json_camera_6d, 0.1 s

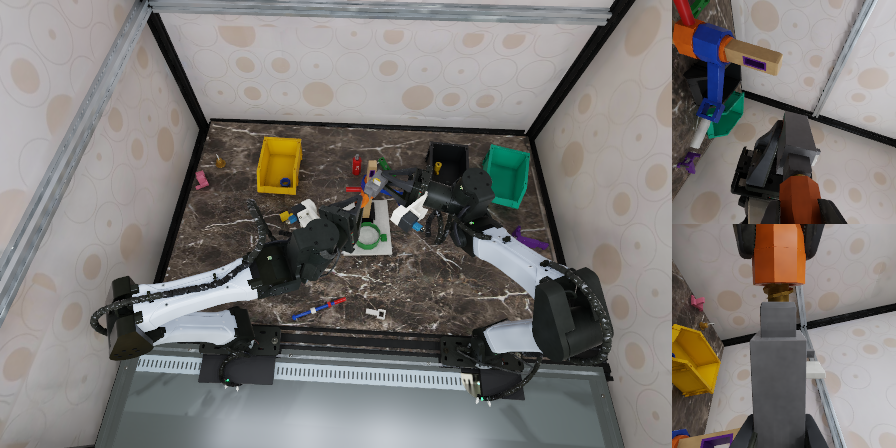R 110 -99 807, -94 -32 11, 11 -60 -79, 24. L 46 -40 754, 53 -64 56, -13 -71 -69, 23. Camera 978, 0 -47 -89
{"right": {"position": [0.110, -0.099, 0.807], "rotation": [-0.325, 0.731, -0.601, 0.111, -0.601, -0.791], "gripper": 0.024}, "left": {"position": [0.046, -0.040, 0.754], "rotation": [-0.839, -0.295, 0.457, -0.128, -0.710, -0.692], "gripper": 0.023}}

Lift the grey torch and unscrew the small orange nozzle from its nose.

{"right": {"position": [0.110, -0.099, 0.807], "rotation": [-0.325, 0.731, -0.601, 0.111, -0.601, -0.791], "gripper": 0.000}, "left": {"position": [0.046, -0.040, 0.754], "rotation": [-0.839, -0.294, 0.458, -0.129, -0.711, -0.691], "gripper": 0.042}}
